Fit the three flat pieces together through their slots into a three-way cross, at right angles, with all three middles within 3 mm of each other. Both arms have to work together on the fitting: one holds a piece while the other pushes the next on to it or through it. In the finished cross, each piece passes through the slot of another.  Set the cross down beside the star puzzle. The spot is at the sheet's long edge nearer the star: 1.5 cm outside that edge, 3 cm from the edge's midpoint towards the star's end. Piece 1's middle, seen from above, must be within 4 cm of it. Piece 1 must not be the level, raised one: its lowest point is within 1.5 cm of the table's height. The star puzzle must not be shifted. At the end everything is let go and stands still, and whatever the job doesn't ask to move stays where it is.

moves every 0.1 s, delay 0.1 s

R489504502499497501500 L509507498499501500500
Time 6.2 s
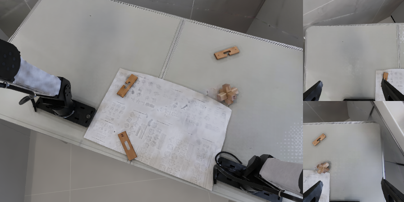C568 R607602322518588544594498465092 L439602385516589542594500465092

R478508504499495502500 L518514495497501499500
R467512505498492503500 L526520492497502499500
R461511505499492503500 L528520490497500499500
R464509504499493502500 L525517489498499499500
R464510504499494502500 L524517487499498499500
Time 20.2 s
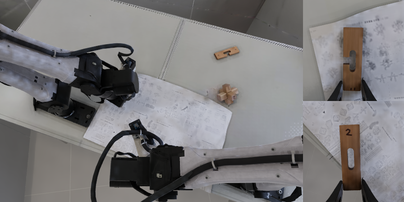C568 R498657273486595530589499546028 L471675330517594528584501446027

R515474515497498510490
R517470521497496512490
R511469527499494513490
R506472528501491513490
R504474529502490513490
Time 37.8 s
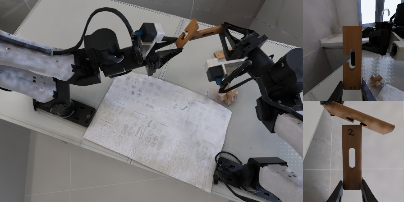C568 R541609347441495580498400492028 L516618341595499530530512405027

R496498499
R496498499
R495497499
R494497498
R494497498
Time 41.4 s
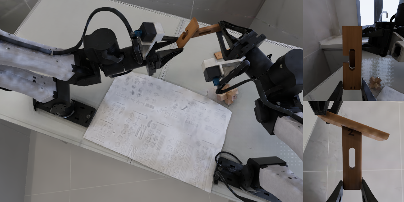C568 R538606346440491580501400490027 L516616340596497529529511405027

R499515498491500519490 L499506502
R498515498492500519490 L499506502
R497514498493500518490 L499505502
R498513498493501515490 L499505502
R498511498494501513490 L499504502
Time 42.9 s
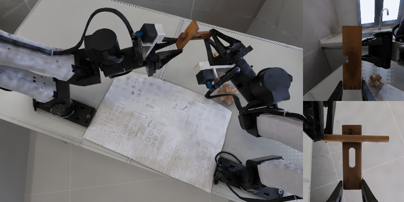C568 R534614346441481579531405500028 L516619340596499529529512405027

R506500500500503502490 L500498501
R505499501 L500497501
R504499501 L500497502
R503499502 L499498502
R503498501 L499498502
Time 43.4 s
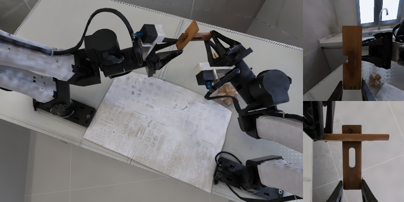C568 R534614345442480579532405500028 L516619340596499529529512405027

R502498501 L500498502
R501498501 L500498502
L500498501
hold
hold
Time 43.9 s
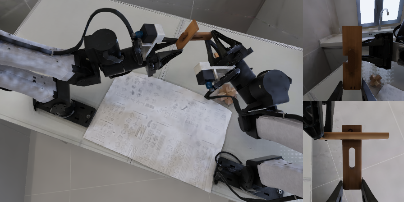C568 R535614346443480580532405499027 L516618340596499529529512405027

R493497498
R486495496500498500490
R483494496
R479492494502496499490
R476490492503494499490 L501499497
R472488490504491498490 L502500495500503501490
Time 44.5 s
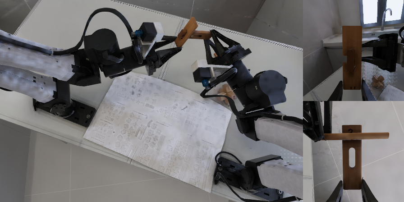C568 R534614346449481584535406500028 L515618342594498533533512406027

R473489490504490497490 L502501494499504501490
R470488489505489495490 L503501494499504501490
R468487488506489494490 L503502494499504501490
R466486488506488493490 L504502493499504501490
R464485487507487492490 L504503493499504501490
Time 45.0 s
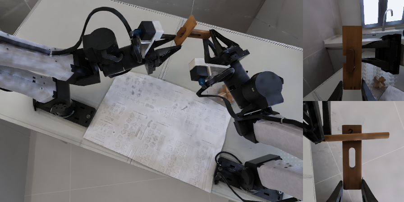C568 R533613346453482586536407500028 L515617343594497534534512407027

R461485486508486491490 L504503493499505501490
R459484485508485490490 L504504492499505502490
R459484485509484490490 L505504492499505502490
R459485485509483490490 L505504491499505502490
R460487485509482490490 L505505491499505502490
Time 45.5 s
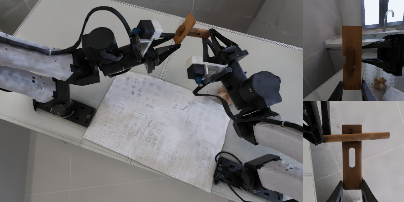C568 R533613346456483588536407499027 L514616343594497534535512407027

R460487485509482490490 L506505491499505502490
R460487485508481490490 L506506491499506502490
R460487485508481490490 L505505491499506502490
R460487485508481491490 L505504490499506502490
R460488484508481491490 L506505490499506502490
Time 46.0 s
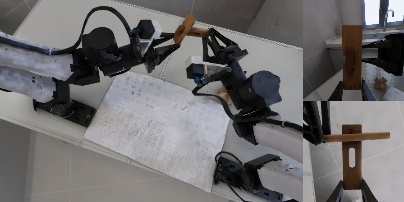C568 R533612346456483588535406499027 L514616343594497535535512407027

R460488484508481492490 L506506490499506502490
R460488484508481492490 L506505490499506502490
R460488485507481492490 L505505490499506502490
R460488485507481492490 L505504490498506502490
R460488484508481492490 L506505490498506502490
R460488484508480492490 L506505490498506502490
R500500500500500500490 L506506490498506502490
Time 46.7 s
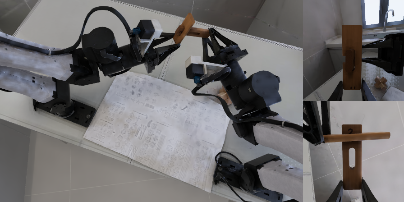C568 R533613346457483589534406499027 L514617343594497535535513407027

L506505490498506502490
R497500499 L506505490498506502490
R496498499 L505504490499505501490
R495496499502498498490 L504501492500504501490
R495496499502498498490 L503500494500504500490
R495495499502498498490 L503499494500504500490
R496496499502498499490 L503499494500504500490
R499499500501500500490 L503498494500504500490
R500500500 L502499494500503500490
L502498494500503499490
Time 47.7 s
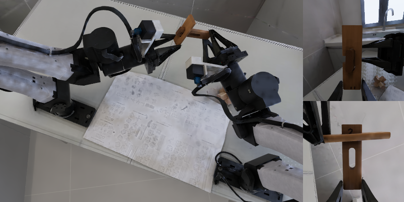C568 R533613346457483589535406499027 L515617343594498534534512407027

L502499495500503500490
L502499495500503500490
L502499495
L502500495
L502499496
L501499496
L501499495
L502499496
L502500496
L502500496
L501500496
L501499496
L501499496
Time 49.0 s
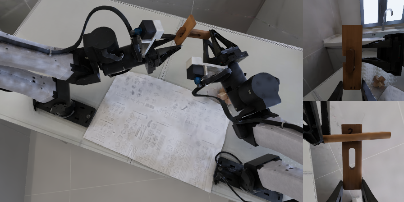C568 R534613346458483589535406499027 L515617343594498533533512406027

L501500496
R499501502500496499490 L501500496
R500501503501493499490 L501501496
R500501503502490498490 L501501496
R498501503503488498490 L501501497
R497501502503487499490 L501501498
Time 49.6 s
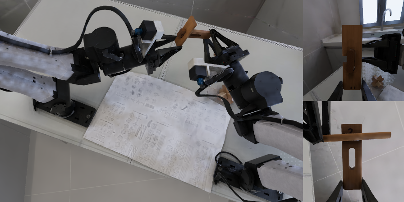C568 R534613346451480585534406498027 L515618342595499531531511406027

R497501503502487499490
R497501503501487499490
R497500504501487499490 L498498503
R497500503500490500490 L498498504
R497500502499493500490 L498497504501497499490
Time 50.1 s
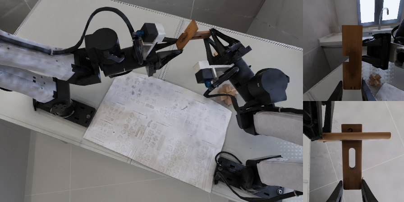C568 R534614347440477577532405497028 L516619340596500529529511405027

R498499501498496501490 L498497505501497498490
R499499502498497501490 L498497505501497499490
R499499502498497501490 L498498505501497499490
R499500502498497501490 L498498505
L498499504
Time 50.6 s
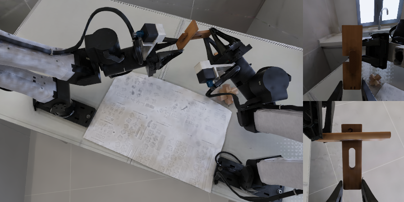C568 R533613347438477575533406498028 L516618340596499529529512405027

L498500504
L498500504
L498501504
L498501503
L499501502
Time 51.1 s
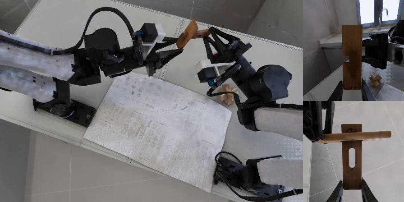C568 R533613347437477574534406500028 L516618340596499529529512405027

L499501502
L499501502
L499501502
L499501502
L499501501
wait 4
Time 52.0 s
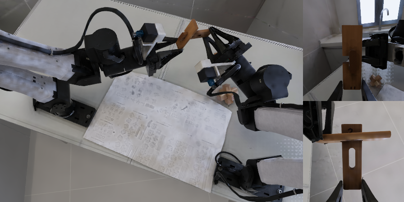C568 R533613348437478574534406500028 L516618340596499530530512405027

R500500498500502498490
R500499496500503497490
R497496493501504496490
R496494492502505496490
R495493492503505497490 L500498501
R492493491503503497490
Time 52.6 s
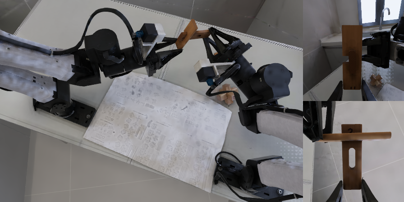C568 R533613347440482578531405502028 L516618341595499531531511406027

R491494490503502498490
R490495490503501498490
R489495490503500499490
R490496491
R493497492
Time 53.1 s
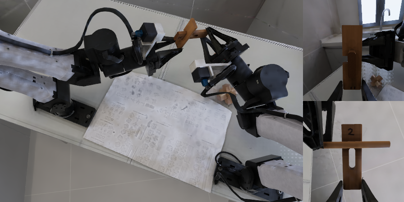C568 R530612346441482579530405500028 L516618341595499531531511405027

R495498493
R495498493
R495498493
R495498493
R497499494
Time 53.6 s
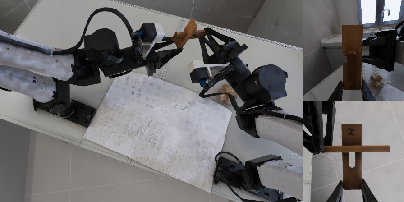C568 R530611345441482579529404500028 L516618341595499530530511405027

R498500495
R499500497
R499500497
R499500498
R499500498
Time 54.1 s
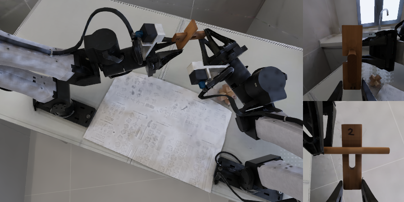C568 R530611345441481579529404499028 L516618340596499529529512405027

R498500499 L499499502
R498500499 L500499502
L500499502
L500499502
L499499502
L499500502
L499500502
R494499498 L499500502
R490498496 L499500502
R487496495 L499500502
R487495495 L499499502
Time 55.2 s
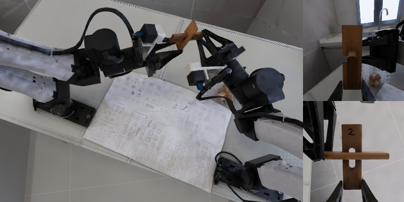C568 R527611343441481579530404499028 L516618340596500529528512405027

R490496496 L499499503
R491496497500501498490 L499499503
R491496497501500497490 L499499503
R490495497501500496490 L499499503
R491496498501499496490 L499499503
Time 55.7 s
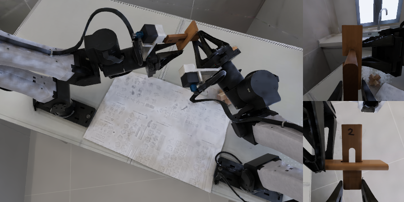C568 R525610342443482580528404498028 L516618340596500528528512405027

R489495497501499496490 L499499503
R487494496502498495490 L499499503
R489494497502498496490 L499499503
R492495498502498497490 L499499504
R492495499501497498490 L499499504
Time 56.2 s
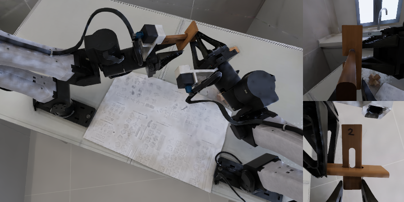C568 R523610341444483581525403497028 L516618339596500528528512405027

R493496499500497498490 L499499503
R493496499500497499490 L499499503
R493495499501497499490 L499499503
R494496498501497499490 L499499503
R495497498 L499500502
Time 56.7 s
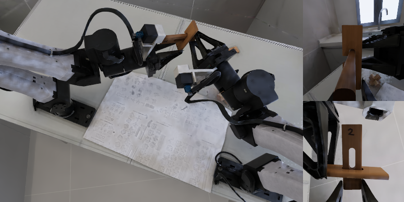C568 R523609342444484581524403497028 L516618340596499529529512405027

R495497499 L499500502
R496497498
R497498498
R498499498
R498499498
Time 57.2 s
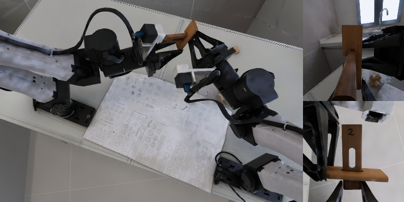C568 R522609342443484581523403497028 L516618340596499529529512405027

R498499499
R499499499
R499499499
R499500499
hold
R498499498
R497499498
R497499498500499500509
R498500499
hold
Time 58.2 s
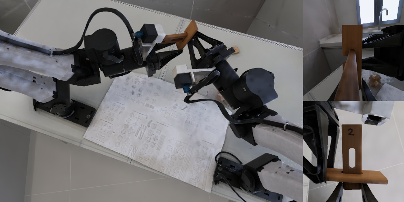C568 R521609341442484580523403497028 L516618340596499529529512405027

hold
hold
R499500499500500500518
R499500499500500500518
R500500500500500500509 L502503494499503501490
R508502507499505501500 L507503481500510501490
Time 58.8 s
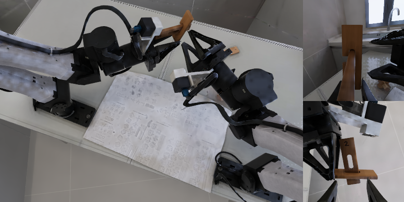C568 R517608338436483575523403497045 L514617346591498540540511409027

R512504510498508501500 L508503477500513501490
R512504510498508501500 L508503479501512501490
R513504507498507501500 L507502481501511501490
R512505502499506500500 L506502485501509501490
R514506495499504500500 L503501489501507501490
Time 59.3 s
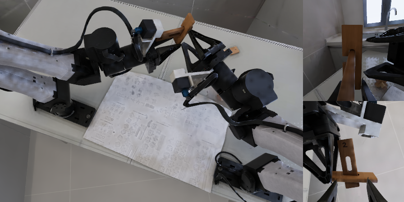C568 R519607339438482577524403497045 L515618343594499535535511407027

R517508490499503500500 L502501493500504501490
R525513489498503500500 L501500496
R530518490496502499500 L500498499
R534523490492500501500 L499497501
R535525489489498504500 L499497501
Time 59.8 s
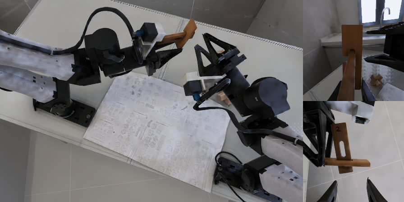C568 R532609336445482581525403495045 L516619341595500530530511405027

R523522490490497504500 L499497501
R511521499485496507500 L499496501
R505521509481497509500 L499497501
R506518515478500512500 L500497502
R507511520478502514500 L500498502
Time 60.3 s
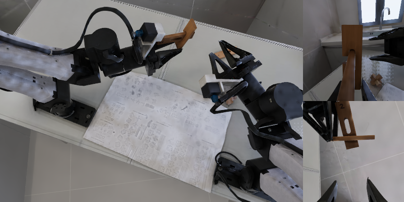C568 R538616337446493584532406513045 L516618341595500530530511405027

R509505521479504516500
R511505521479505517500
R511507520479507517500
R512507519480508517500
R514506519480509516500
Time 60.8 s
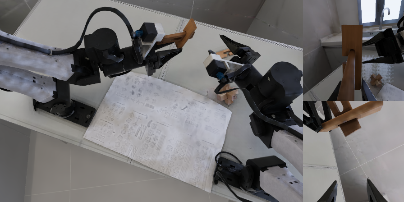C568 R540620344450508586548420536045 L516618341595500530530511405027

R516507519480511516500
R517507519481511516500
R517506518481512517500
R517507517481513517500
R516507516481513516500
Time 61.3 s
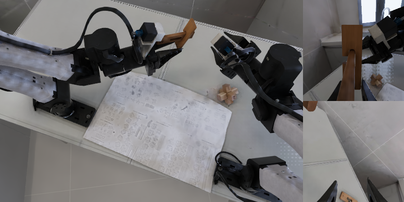C568 R545626351457526587566443550045 L516618341595500531530511405027

R516507516482514516505
R516507516482515516505
R516508515482515516500
R516508514483516516500
R516508514483516515500
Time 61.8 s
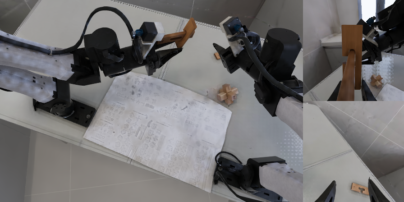C568 R549630356465541584581470549049 L516618341595500531531511405027

R515509513483517515500
R515509513483518515500
R515509513484518514500
R515509513484519514500
R514510513484520513500
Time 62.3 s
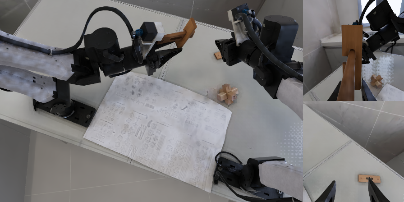C568 R553635360472556578593495537049 L516618341595500531531511405027

R513511512484520513500
R513511511485521512500
R512511511485521512500
R512511511485522511500
R510512511485522510500
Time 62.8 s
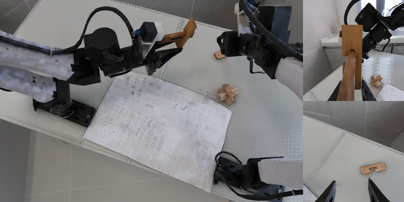C568 R556641363480570569598514513049 L516618341595500531531511405027

R510513510486523509500
R509513510486524509505
R509514509486524508505
R507514509487524507500
R505515508488524506500
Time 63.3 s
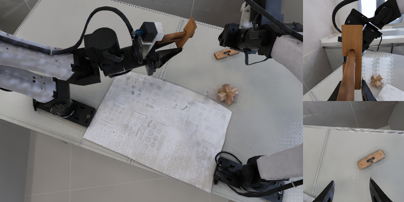C568 R560647366490582557595524481054 L516618341595500531531511405027

R503516508488524505500
R503516508488525504500
R503517507488526502500
R503517507489526501500
R503518507490526500500
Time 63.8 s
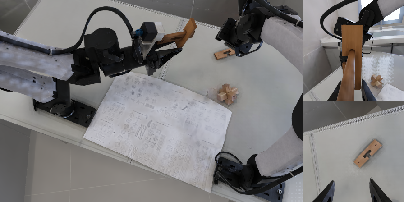C568 R560653367501591542584522451054 L516618341595500531531511405027

R503518506490527498500
R503519505491527497500
R502519505492527496500
R503519504493527494500
R503518504494525493500
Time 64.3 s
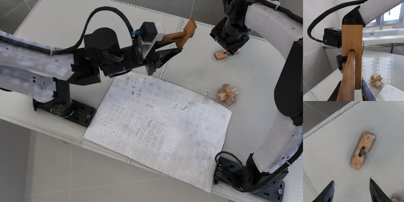C568 R560660369513596525565511425054 L516618341595500531531511405027

R503514503496520493500
R503512502498517494505
R503510501498515493505
R503511501498514493500
R502511501498512494500
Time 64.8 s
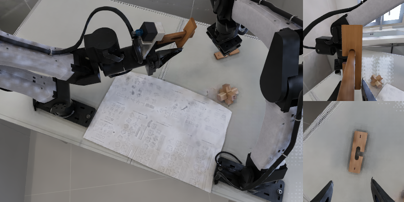C568 R559664370523596518548505412058 L516618341595500531531511405027

R503511499498511493500
R502511499497511493500
R502508499498508494500
R502506500499505495500
R503504499499503496500
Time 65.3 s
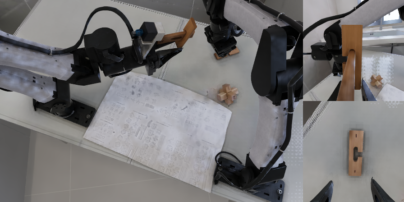C568 R559667370528595513538501407058 L516618341595500531531511405027

R503503499499502496500
R502505498498501496500
R502505498498500496500
R501504499499500497500
R501502499
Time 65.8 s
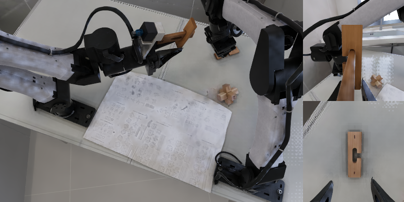C568 R560668370531594512536500407058 L516618341595500531531511405027

hold
hold
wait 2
R500508498
R500513498
R501516495
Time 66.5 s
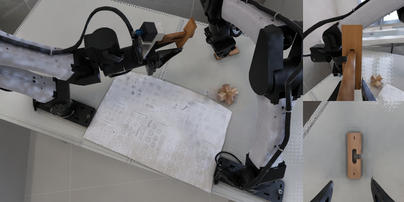C568 R560669371532594513536500407058 L516618341595500531531511405027

R501518494
R501517494
R501516494
R501515494
R501515494498500500493
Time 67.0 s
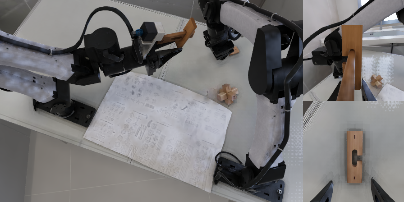C568 R560672370532594512536500407058 L516618341595500531531511405027

R501515495498500500493
R501514495
R501511495
R501509494
R501507495
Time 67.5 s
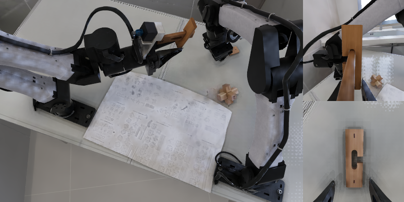C568 R560675370532594512536499407052 L516618341595500531531511405027

R501507495
R500506496
R500506495
R500505496
R500503497
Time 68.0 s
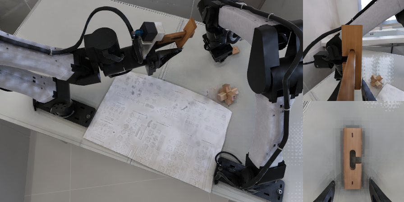C568 R560676369532594511536498407052 L516618341595500531531511405027

hold
hold
hold
hold
R499500501500500500460
R499500501500500500460
